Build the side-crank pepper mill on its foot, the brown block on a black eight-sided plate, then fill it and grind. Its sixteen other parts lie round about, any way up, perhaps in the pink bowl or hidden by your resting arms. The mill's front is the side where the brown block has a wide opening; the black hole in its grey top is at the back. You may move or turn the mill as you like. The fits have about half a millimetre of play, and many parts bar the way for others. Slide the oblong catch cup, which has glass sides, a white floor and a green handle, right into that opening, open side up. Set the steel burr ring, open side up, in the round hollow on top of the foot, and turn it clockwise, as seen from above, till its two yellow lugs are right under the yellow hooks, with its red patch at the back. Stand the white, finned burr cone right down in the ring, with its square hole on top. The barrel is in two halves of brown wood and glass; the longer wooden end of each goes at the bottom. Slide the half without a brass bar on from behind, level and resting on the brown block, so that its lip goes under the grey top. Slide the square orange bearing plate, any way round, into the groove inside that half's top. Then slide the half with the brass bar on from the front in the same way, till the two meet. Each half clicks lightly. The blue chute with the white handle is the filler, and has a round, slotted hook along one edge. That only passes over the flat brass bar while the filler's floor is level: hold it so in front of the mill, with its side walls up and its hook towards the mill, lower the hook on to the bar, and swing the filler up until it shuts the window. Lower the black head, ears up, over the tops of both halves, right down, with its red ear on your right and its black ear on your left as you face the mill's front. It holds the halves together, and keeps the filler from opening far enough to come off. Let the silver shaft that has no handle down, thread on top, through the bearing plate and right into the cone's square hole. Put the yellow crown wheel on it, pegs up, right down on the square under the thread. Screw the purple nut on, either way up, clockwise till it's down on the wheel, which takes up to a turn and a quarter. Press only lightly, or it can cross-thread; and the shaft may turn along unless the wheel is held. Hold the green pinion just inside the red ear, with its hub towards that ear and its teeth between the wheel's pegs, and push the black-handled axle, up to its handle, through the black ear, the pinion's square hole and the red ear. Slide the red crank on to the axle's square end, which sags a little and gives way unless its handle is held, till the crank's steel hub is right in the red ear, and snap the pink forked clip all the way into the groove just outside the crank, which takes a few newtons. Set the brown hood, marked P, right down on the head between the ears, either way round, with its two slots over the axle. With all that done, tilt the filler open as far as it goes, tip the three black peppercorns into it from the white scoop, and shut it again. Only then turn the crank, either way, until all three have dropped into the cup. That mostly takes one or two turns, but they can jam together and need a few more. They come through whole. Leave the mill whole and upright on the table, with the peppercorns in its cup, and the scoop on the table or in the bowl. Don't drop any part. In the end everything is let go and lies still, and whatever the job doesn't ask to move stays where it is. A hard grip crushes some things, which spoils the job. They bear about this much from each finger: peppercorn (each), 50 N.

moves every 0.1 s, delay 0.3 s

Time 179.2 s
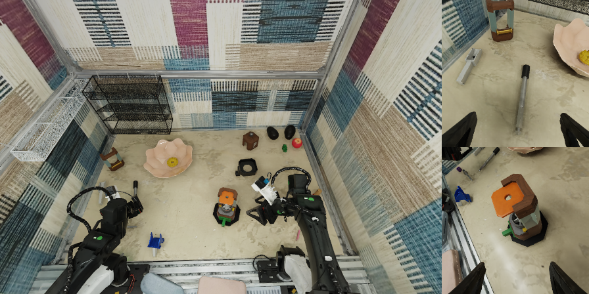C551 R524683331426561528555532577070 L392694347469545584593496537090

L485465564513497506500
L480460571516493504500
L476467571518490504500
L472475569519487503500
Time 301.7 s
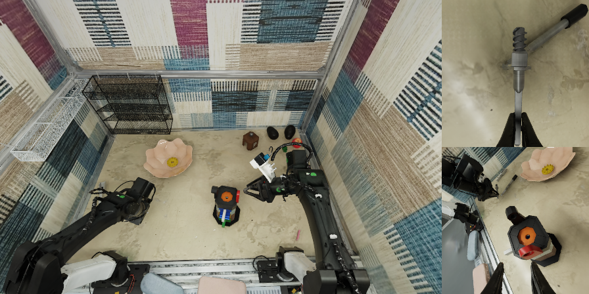C551 R516659339418554519549549572030 L415707340482591538544473586006

R452484547498528483500 L565450525536542498495
R449485540501529488500 L565446521536542497495
R449485535504529492500 L564445519536542496495
R448485527506529496500 L558453523533543494495
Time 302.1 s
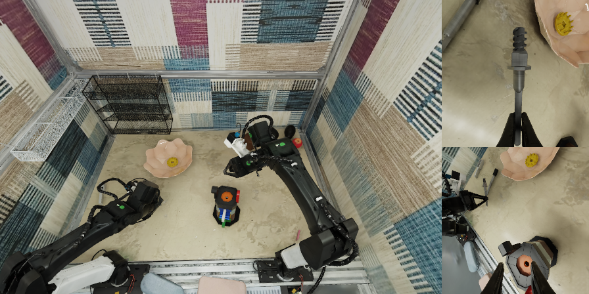C551 R499655354435574519568545558030 L431699348506577563572453551006

R444481524508529499500 L555460527531546492495
R448481520509526502500 L546465528531547492495
R455483517509524504500 L541467525532549492495
R469492518507520504500 L535464515535547492495
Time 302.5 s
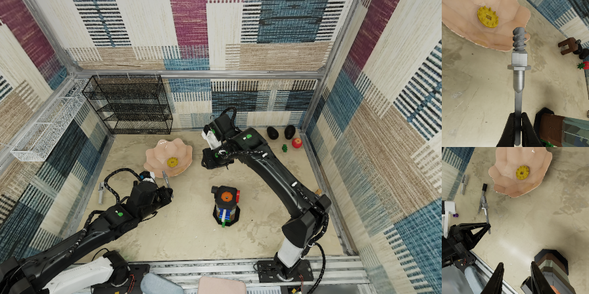C551 R480653360448580530582537544030 L446687353536558573581442506006

R476496521507516504500 L530461508537545492495
R485498523507512504500 L522460501538541492495
R488497523507509504500 L515463497537537493495
R490493519507506504500 L510468493535532494495
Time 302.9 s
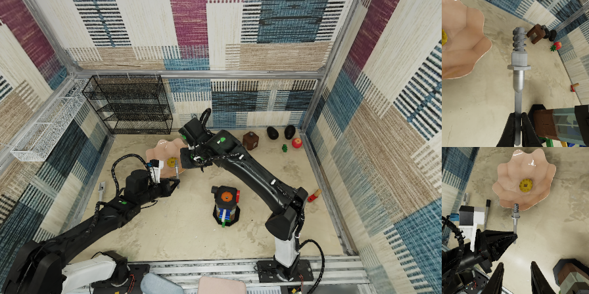C551 R466651361454579540588535532030 L453685363564544564573440468006

R491492516506505504500 L507471490533529495495
R492492514506504504500 L507476489528523496495
R492490513506504504500 L506480489524518497495
R493490513507503504500 L506484490519513498495
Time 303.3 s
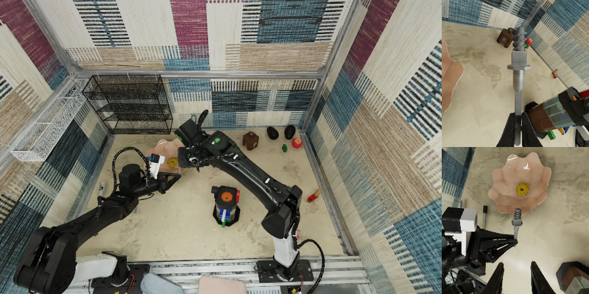C551 R464653364457579543590534527030 L454680366582526551556447436006

R493490513507503504500 L505487492515510498495
R493491511506503504500 L503491494511507498495
R495494507504502503500 L503493495509506499495
R497497504 L503493496509505499495
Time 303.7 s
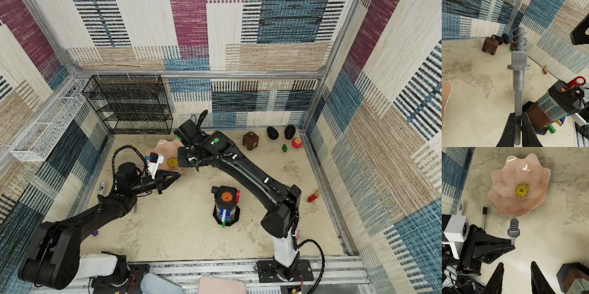C551 R464653365457578545590534527030 L455676365589517543546456423006

R498500501 L503493496509504499495
L502494497508503499495
R499502498 L501494498506502499495
R500503498 L501494500505501499495
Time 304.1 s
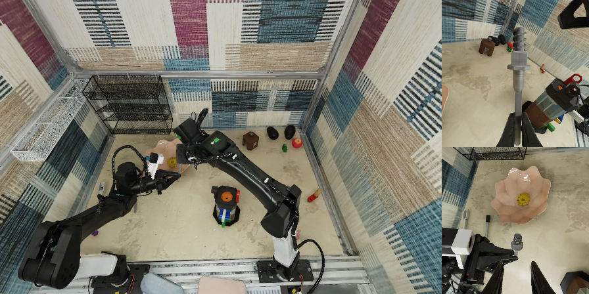C551 R463651368456575549590536526030 L456675364590516540543459420006

R500503498 L500495501503501499495
R501503498 L500498501
R501503499
R501502498
